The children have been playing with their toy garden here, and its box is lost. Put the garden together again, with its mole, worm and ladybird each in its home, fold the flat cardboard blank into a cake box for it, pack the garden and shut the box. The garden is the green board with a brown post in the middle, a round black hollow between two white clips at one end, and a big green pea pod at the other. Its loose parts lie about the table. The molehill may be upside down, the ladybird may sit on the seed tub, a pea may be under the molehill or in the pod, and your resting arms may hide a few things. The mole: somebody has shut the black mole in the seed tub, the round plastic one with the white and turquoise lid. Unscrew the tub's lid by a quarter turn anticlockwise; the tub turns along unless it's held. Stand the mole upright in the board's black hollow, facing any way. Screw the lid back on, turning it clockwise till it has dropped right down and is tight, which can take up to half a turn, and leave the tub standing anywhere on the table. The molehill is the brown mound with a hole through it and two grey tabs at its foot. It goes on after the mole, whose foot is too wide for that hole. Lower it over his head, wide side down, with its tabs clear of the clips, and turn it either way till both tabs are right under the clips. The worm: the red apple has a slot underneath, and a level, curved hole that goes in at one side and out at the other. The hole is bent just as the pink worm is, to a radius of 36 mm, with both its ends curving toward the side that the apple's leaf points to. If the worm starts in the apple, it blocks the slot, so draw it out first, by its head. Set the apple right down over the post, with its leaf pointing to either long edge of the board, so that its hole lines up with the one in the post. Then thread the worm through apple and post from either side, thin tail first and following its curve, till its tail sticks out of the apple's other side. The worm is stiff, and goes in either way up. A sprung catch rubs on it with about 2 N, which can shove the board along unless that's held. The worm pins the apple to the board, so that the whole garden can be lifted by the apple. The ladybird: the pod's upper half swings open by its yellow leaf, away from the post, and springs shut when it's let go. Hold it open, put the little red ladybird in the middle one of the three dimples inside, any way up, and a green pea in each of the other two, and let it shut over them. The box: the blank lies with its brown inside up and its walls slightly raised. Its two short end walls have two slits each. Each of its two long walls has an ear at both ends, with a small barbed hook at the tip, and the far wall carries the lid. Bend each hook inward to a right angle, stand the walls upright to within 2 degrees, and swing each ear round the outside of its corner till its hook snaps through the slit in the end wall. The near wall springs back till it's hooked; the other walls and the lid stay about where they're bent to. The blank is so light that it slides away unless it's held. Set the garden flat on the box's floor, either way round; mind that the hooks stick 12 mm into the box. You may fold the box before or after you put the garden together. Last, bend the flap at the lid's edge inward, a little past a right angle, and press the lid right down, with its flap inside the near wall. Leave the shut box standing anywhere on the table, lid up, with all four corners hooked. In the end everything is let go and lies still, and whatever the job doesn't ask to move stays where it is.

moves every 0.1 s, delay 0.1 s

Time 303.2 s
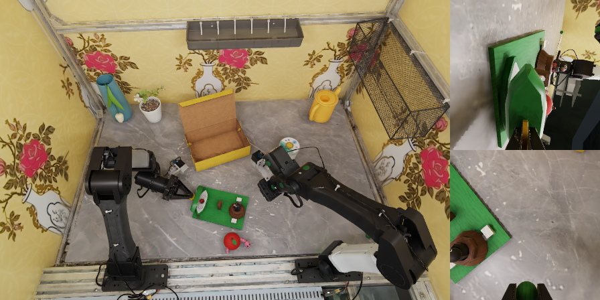C557 R529701346470590532579505561016 L468718344591534476533406491004

R452489506507479505500
R456489505506482505500
R453489505506480505500
R451489504506479505500
R456489504506481505500
